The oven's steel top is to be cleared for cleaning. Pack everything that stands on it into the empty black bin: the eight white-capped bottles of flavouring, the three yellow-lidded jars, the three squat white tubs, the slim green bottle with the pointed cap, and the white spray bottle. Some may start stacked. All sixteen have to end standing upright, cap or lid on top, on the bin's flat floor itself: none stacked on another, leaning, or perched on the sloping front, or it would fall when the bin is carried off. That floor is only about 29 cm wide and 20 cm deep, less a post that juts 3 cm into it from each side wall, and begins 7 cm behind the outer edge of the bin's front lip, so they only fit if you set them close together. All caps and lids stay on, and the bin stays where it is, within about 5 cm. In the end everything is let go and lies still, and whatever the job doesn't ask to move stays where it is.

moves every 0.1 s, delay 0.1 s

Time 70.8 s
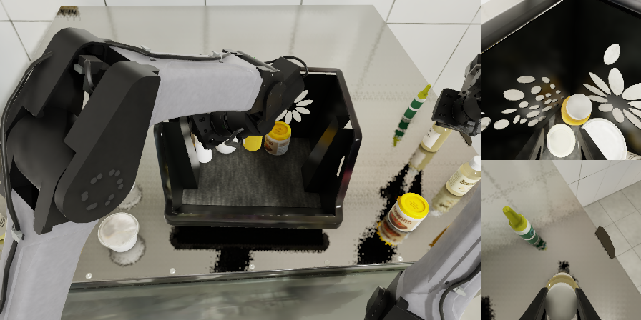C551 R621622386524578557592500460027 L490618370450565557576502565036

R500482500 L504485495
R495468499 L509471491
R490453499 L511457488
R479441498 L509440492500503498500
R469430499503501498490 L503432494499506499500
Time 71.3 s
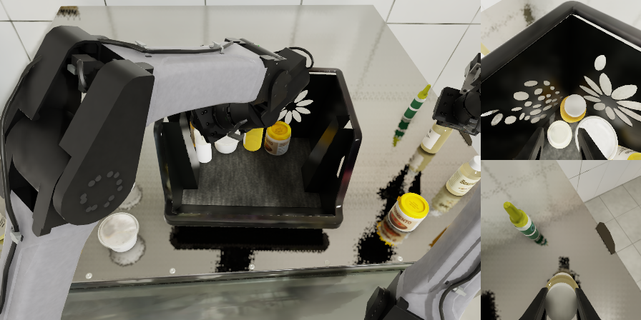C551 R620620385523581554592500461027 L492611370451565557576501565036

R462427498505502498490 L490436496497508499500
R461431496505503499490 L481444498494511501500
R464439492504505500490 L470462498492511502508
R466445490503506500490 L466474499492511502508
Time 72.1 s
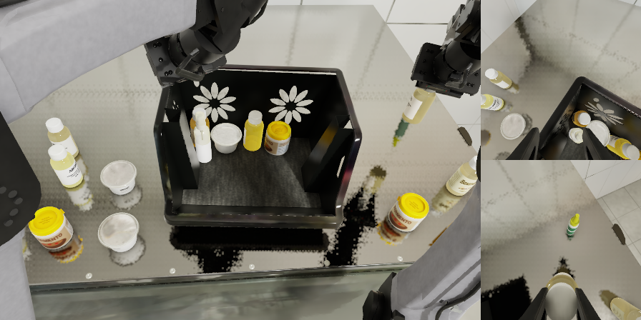C551 R599599384523581554592500461027 L478585367461570560585502553046

R474446492506505499490 L480499505499508497500
R474445489506505498490 L480499506500509497500
R478450489505505498490 L483501505500508497500
R475448489506505499490 L480502506500508497507
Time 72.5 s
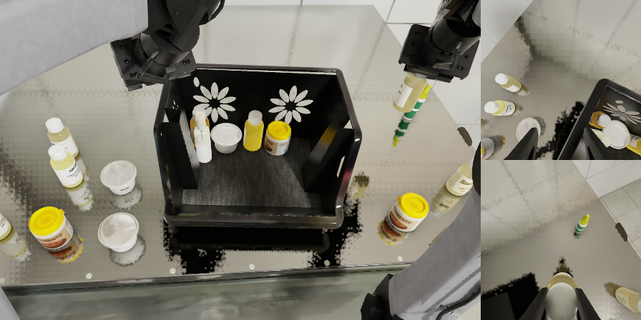C551 R590590384524581554592499460027 L468586366464573558587505549047

R475448487506506499490 L478504506500509496507
R482455487505506499490 L485504507501507497500
R478454485505506499490 L482503507502508497505
R477454484505507499490 L482504508502509496505
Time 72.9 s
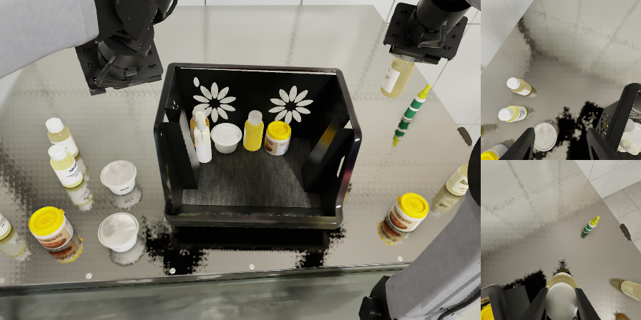C551 R581583384524580554592500460027 L458588364466575557589505545055

R470453483505507499490 L474510506501509496500
R465454483506507499490 L468509508502508497500
R465460481504508499490 L472511509502510497500
R467466480503509499490 L474512511503511497500
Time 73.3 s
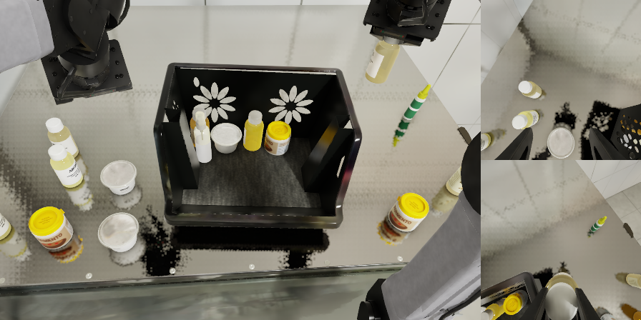C551 R569574383525579556591500459027 L446592362470577556591505542058

R467474480502510500490 L475514512503511497500
R468484482501511500490 L475514513504511497500
R469498484499512499490 L476515515505511497500
R470506486499513499490 L476515516505511497500
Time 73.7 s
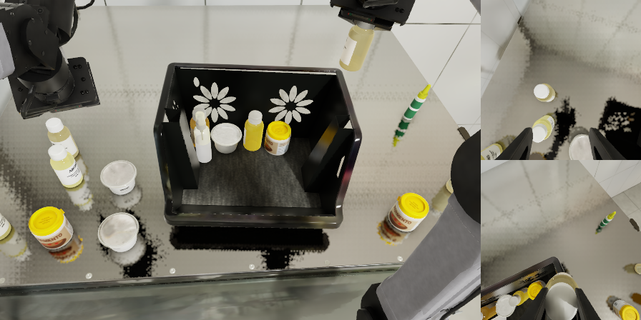C551 R555567380526578557590502456027 L433600361473580554592505538058

R477516489499513499490 L478516517506511498500
R483520491501514499490 L479517519506511498500
R493528495501514498490 L486517520506510499500
R498535498501513498490 L491516522505509499500
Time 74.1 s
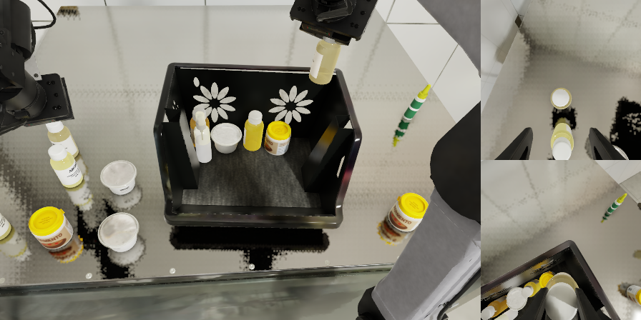C551 R544574378529580553587501451027 L423606360477580555594504534058

R502538504503511498490 L497516522504507499500
R504534508505510499490 L499516521504506498500
R503519508507508499490 L501513518504505498500
R503513510508507499490 L502509516504504498500
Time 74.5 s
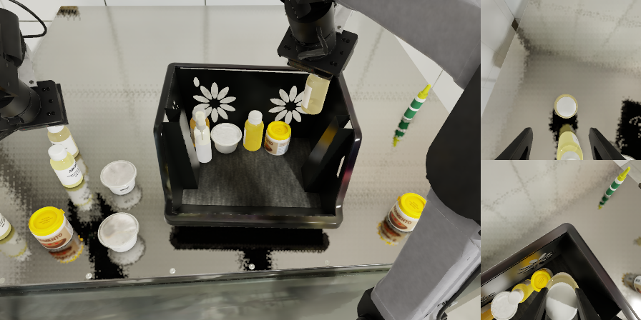C551 R543590377534582546583497444027 L420610362479579557595504530058

R504511509507506499490 L503506515503503498500
R505513507506505498490 L502505514503503498500
R505509506505505498490 L502505513502502498500
R506507506505505498490 L502505513502502498500
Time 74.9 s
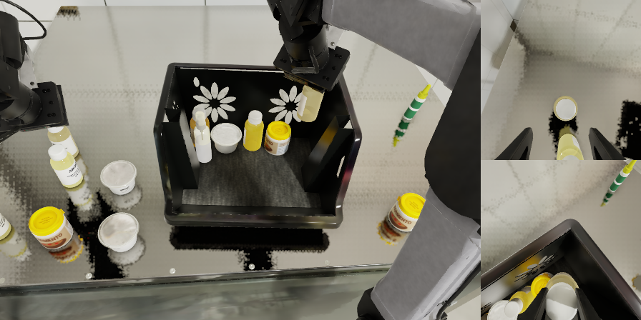C551 R543596378534581548581499442027 L420611363480579558596504529058

R506505505504505498490 L502504511502502499500
R507505504504504497490 L501499509503501499500
R507505503503504497490 L501495507503501500500
R507504502503504497490 L500496504
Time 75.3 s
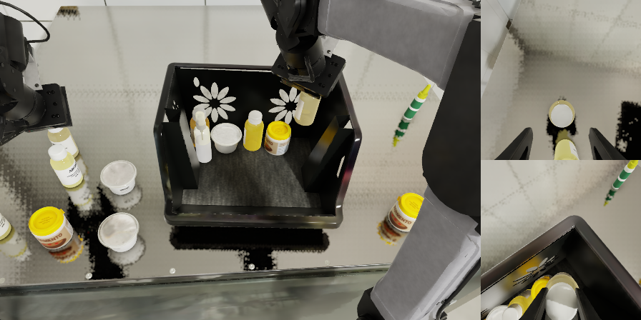C551 R543599379535580548581501441027 L421613365482579559596502527058

R507504502503504497490 L500497502
R507504502503504497490 L500498501
R507502502503504497490 L500498501
R506499502503503497490 L499498501
